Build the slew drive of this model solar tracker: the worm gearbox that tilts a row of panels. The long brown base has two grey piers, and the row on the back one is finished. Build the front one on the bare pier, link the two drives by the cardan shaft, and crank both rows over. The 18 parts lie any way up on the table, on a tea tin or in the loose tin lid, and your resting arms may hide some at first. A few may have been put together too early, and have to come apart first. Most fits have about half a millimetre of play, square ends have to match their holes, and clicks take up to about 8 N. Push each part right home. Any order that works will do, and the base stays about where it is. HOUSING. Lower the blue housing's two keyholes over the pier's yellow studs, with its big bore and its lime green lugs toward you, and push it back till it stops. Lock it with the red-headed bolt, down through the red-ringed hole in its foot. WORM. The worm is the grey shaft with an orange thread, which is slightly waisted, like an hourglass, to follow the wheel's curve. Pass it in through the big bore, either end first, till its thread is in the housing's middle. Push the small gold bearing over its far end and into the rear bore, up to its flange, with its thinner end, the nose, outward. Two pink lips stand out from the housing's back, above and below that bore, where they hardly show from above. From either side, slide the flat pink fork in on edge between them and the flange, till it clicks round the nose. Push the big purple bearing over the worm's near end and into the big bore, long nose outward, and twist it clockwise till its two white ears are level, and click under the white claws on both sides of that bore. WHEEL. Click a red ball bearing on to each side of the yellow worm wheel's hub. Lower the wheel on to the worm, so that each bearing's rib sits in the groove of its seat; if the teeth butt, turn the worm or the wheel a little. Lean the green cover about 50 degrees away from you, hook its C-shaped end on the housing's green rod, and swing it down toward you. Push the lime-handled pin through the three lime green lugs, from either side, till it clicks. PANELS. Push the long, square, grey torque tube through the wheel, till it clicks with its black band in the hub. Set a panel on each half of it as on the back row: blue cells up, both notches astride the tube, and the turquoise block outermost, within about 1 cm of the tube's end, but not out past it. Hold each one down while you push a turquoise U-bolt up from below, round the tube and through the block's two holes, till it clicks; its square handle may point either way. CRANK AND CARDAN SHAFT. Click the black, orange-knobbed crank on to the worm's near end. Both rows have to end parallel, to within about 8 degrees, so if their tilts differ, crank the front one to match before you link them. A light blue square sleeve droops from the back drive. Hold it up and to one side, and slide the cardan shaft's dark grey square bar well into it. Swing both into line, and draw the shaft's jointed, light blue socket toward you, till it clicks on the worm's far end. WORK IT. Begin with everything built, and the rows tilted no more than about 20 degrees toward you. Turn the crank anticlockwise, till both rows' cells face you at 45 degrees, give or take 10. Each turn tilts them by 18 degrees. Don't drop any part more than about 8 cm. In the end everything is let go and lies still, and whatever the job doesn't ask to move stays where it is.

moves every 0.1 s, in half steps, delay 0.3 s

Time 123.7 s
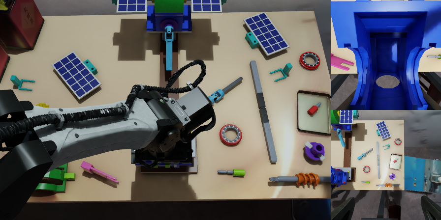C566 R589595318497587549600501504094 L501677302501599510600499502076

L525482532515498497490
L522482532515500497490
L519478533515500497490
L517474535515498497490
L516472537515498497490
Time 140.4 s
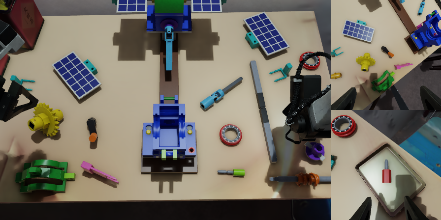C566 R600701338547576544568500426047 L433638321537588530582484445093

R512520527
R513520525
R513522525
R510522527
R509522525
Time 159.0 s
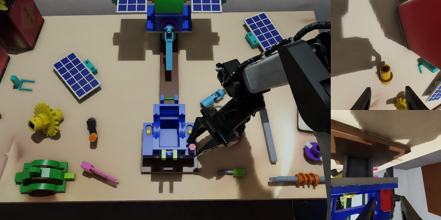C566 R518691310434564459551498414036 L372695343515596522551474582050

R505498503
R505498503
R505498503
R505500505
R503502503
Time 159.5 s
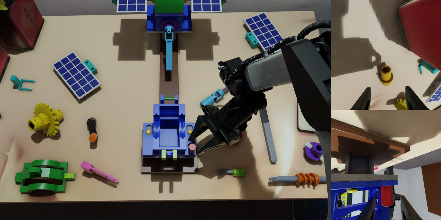C566 R519691310434563459551498414036 L372695343514596522551474582050

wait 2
R508496502
R513492507
R520484511
R525478516502498498500
R528474512506494499500
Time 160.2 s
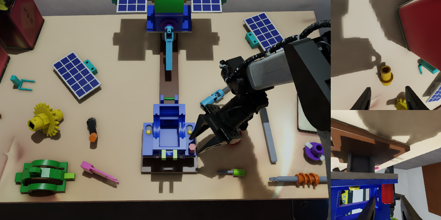C566 R520690311434563460551498414036 L372695343514596522551474582050

R528472511511490498500
R527474506515488497500
R526474504517484498500
R524478503519484498500
R524482501519482498500
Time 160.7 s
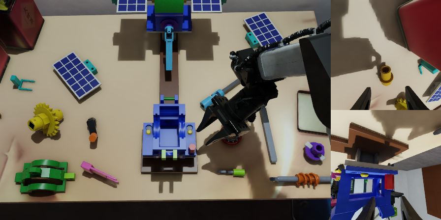C566 R524685315434565462552502415036 L372695343514596522551474582050

R526482502521482497500
R526482502521482497500
R530478503526478496500
R535478500528476496500
R540476497532470495500
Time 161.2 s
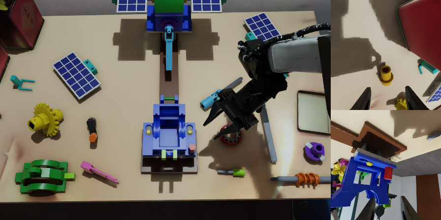C566 R528680317437569465560513421036 L372695343514596522551474582050

R544474496534468493500
R547474492535466491500
R547476490535464491500
R549478491537462492500
R549478493537462492500
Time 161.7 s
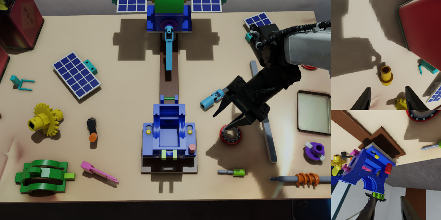C566 R534672320442577472570529435036 L372695343514596522551474582050

R550478495538462494500
R548476498538462494500
R548478498538462494500
R548478498538462494500
R546478498538462494500
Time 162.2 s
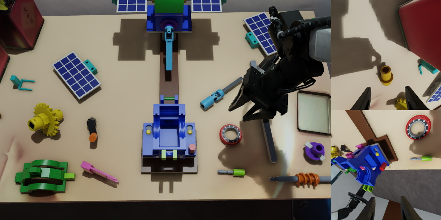C566 R542664321449584482582541460036 L372695343514596522551474582050

R546478498539462492500
R545478500541460493500
R545478500541460491500
R545478502541460491500
R543478501541462491500
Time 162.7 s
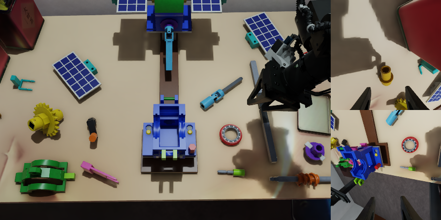C566 R550655322453588495588547489036 L372695343514596522551474582050

R541480501540462488500
R541480501540462487500
R540480503540460487500
R542480503540462485500
R540480503540462485500
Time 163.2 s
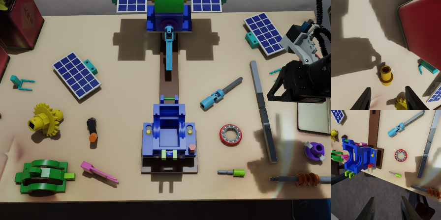C566 R558647323456589509589542520036 L372695343514596522551474582050

R538482503538464484500
R532484503537466484500
R530488503533470483500
R520500504523478487500
R512506509514486491500
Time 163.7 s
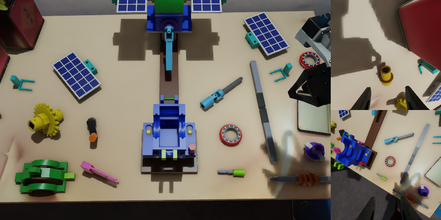C566 R566640322459588522584527546036 L372695343514596522551474582050

R506514510507492495500
R504516511505496497500
R504516511
R504516511
R504512511
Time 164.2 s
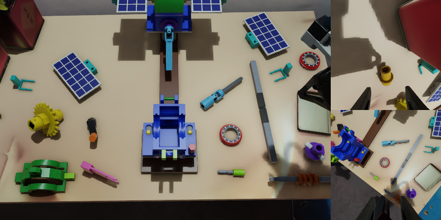C566 R569637322461588527580518558036 L372695343514596522551474582050

R503506513
R503504513
R502506509
R501504506
R500504502
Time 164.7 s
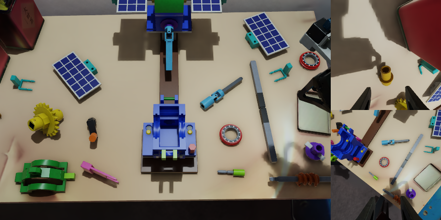C566 R569638322461588528579517558036 L372695343514596522551474582050

R500504500
hold
hold
hold
L502508502498500500500
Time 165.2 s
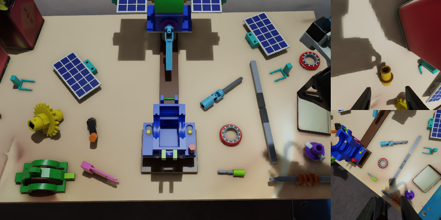C566 R569639323461588529580516558036 L372695343514596522551474582050

L501516504497498497500
L501522504495498495500
L503526503495498493500
L508532502495498493500
L512536501495500493500
L513532499495500493500
L514528503
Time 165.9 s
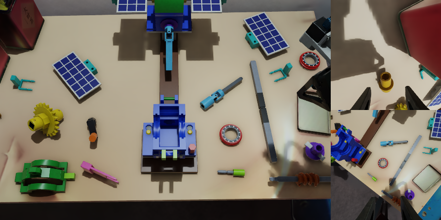C566 R569639323461588528580516558036 L370699345515597522551474582050

L513520507
L510518509
L510518509
L510512509
L510512510
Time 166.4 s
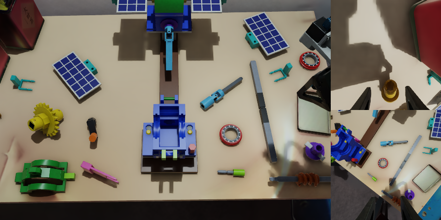C566 R569639323461588528580516558036 L371705344517597519549475584050

L509512514
L511516515
L511512513
L511506513
L511502513
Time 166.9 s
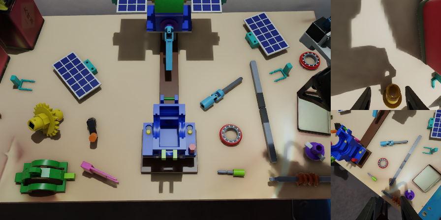C566 R569639323461588528580516558036 L371708344517597518548476584050

L509500512
L512502511
L512502511
L510502510
L507500506
L503500503
hold
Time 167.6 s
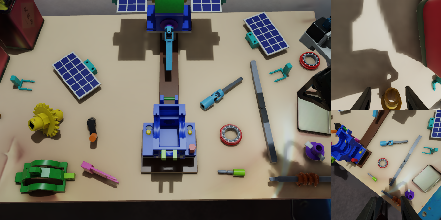C566 R569639323461588528580516558036 L372709345517597518549476584050

L502498502502500500460
L502498500500500500460
L500500500500500500471
L502500498500500500481
L502500498500500500481
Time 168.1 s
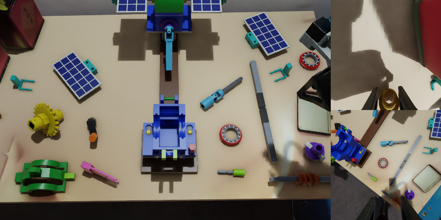C566 R569639323461588528580516558036 L372709345517597519549475583025

L502500498500500500481
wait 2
L503500497
L503500497
L503500497
L503500497
L503500497
L503500497
L503500497
L503500497
L503500497
L503500497
L503500497
L503490495
L506478493
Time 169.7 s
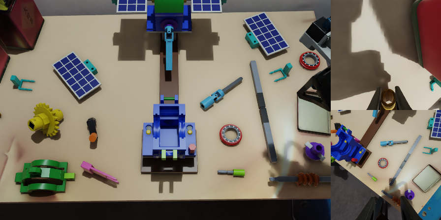C566 R569639323461588528580516558036 L372709346517597520549474583021

L510462490
L511446488
L513424489
L512402491
L527384488506504501490
